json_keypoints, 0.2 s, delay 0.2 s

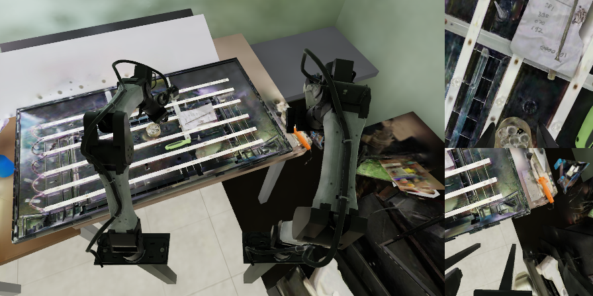R 273 -274 296, 43 0 -90, 2 -100 1, 92. L 484 184 75, 31 -22 -93, -75 -65 -9, 37. Camera -171 -22 881, 53 -3 -85, -1 -100 2
{"right": {"points": [221.3, -274.1, 404.6, 272.1, -218.6, 295.7, 274.0, -330.4, 297.1]}, "left": {"points": [446.9, 210.1, 186.6, 462.2, 164.9, 72.8, 505.2, 202.5, 78.1]}}

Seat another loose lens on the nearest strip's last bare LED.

{"right": {"points": [221.3, -274.1, 404.8, 272.3, -218.6, 295.9, 274.1, -330.4, 297.2]}, "left": {"points": [441.2, 253.0, 194.2, 455.2, 207.5, 80.2, 501.3, 243.2, 86.7]}}
